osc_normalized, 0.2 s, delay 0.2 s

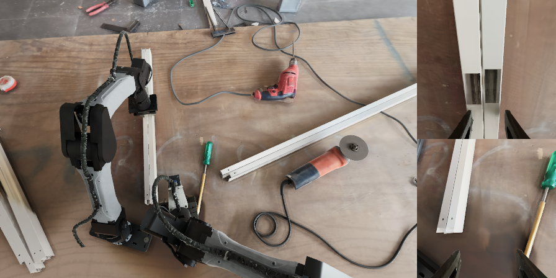R 133 156 107, 51 39 -77, 47 -87 -13, 62. L 426 379 55, 7 4 -100, 40 -92 -1, 39. Camera 47 28 814, 40 11 -91, 26 -96 0

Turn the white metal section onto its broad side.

[0.000, 0.000, 0.000, 0.000, 0.000, 0.000, -0.32, -0.013, 0.026, 0.001, 0.003, 0.000, 0.005, -1.00]
